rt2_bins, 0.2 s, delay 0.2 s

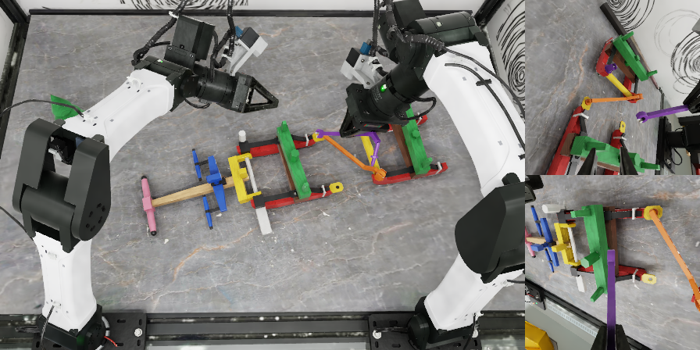R 329 -157 191, -9 43 -90, 16 -88 -44, 6. L 414 -26 148, -3 -90 -43, -57 -34 75, 18. Camera -7 5 853, 36 -2 -93, -1 -100 2

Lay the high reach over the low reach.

0 151 127 124 98 119 90 255 128 128 128 128 128 128 207
